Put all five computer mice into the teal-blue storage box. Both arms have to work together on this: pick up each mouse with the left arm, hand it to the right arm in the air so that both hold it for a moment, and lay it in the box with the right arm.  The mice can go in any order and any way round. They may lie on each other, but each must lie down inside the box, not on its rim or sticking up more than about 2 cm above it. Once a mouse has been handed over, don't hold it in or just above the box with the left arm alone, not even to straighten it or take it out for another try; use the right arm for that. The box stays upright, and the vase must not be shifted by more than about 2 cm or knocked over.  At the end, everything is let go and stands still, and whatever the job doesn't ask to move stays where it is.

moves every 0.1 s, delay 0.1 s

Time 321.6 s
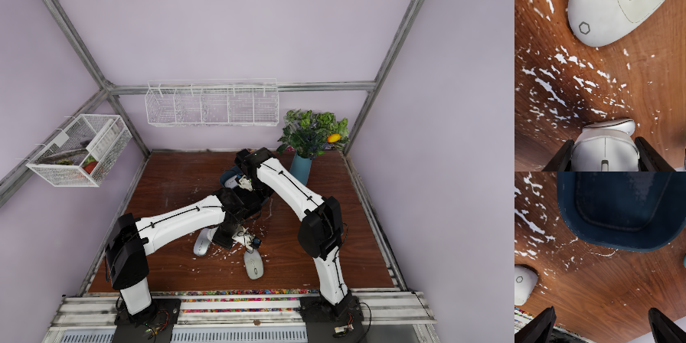C551 R504663348509599504562491578086 L469674315482598499460492409056

R493495480497526507500 L518494494503529501490
R491495480497526506500 L518494496504529500490
R490496481496526506500 L517494496504530500490
R491497480495526505500 L517493497504530500490
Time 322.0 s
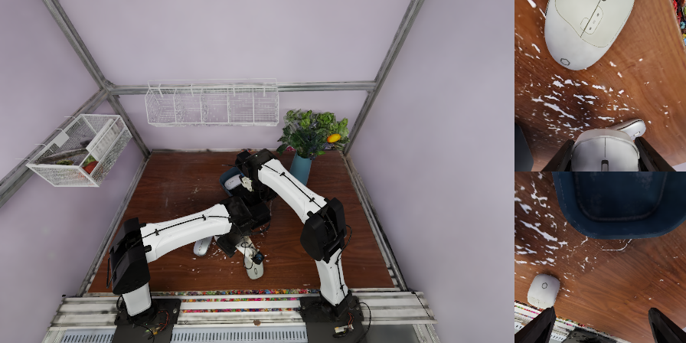C551 R502662344505600500577496564086 L473674312481598504440492421056

R492497480495527504500 L516493497504531499490
R492496480495527503500 L514494498504530499490
R492496481495526503500 L513494498505531499490
R492495482495526503500 L511494497505531499490
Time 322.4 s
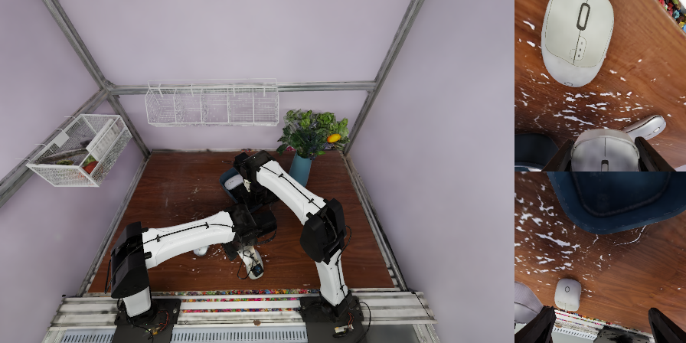C551 R498663340500600495591502541086 L479675310483598513418493444056

R493496482495527502500 L511491497505531498490
R494496483495527501500 L511487498505531496490
R492496481496521501500 L511484500505531495490
R490496481497516500500 L511484500505531494490
